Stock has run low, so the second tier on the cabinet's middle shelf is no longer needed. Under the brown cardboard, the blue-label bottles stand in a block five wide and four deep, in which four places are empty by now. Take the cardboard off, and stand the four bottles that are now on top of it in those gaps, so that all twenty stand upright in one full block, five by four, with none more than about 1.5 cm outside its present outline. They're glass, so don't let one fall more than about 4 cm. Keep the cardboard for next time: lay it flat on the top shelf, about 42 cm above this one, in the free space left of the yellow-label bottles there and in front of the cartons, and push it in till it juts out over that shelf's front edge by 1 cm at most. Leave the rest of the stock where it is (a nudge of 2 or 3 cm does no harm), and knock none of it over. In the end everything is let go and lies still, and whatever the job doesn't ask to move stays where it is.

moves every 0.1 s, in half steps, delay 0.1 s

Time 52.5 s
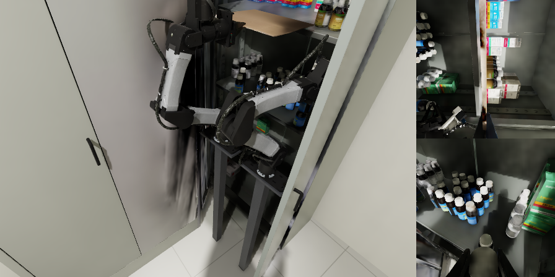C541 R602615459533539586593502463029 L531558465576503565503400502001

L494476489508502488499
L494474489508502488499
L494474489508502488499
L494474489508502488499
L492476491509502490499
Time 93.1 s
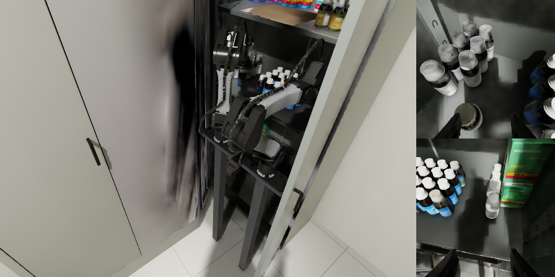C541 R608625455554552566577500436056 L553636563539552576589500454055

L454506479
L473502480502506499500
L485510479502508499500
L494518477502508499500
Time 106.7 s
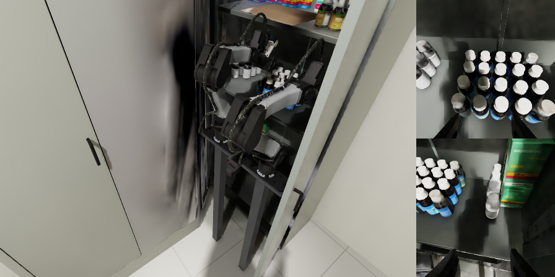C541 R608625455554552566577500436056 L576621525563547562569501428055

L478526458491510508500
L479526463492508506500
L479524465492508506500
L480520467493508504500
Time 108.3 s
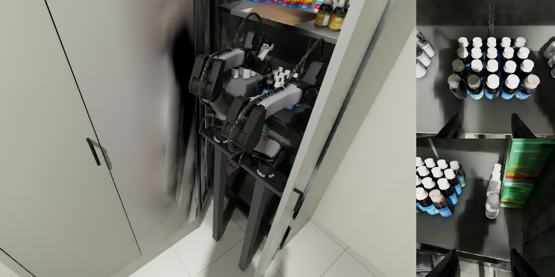C541 R608625455554552566577500436056 L569622516566551555564500424055

hold
hold
hold
hold
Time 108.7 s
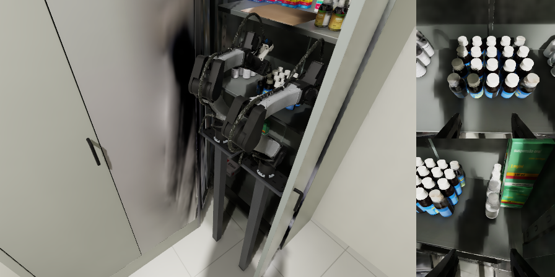C541 R608625455554552566577500436056 L569622515566551555564500423055

hold
hold
hold
hold
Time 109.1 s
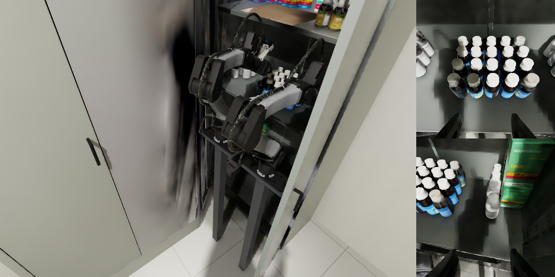C541 R608625455554552566577500436056 L569622515566551555564500423055

hold
hold
hold
hold
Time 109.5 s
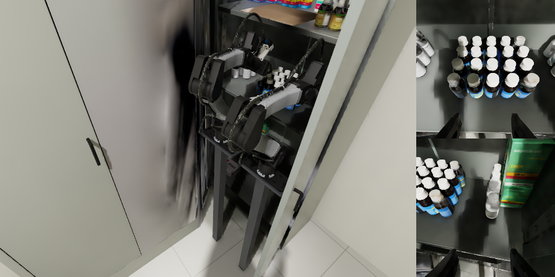C541 R608625455554552566577500436056 L569622515566551555564500423055

hold
hold
hold
hold
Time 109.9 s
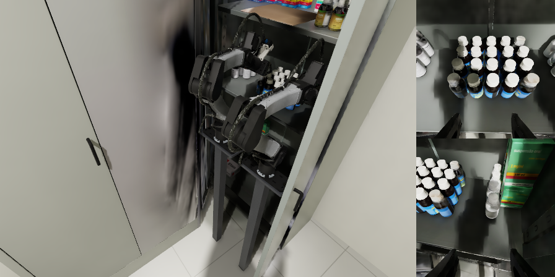C541 R608625455554552566577500436056 L569622515566551555564500423055

done
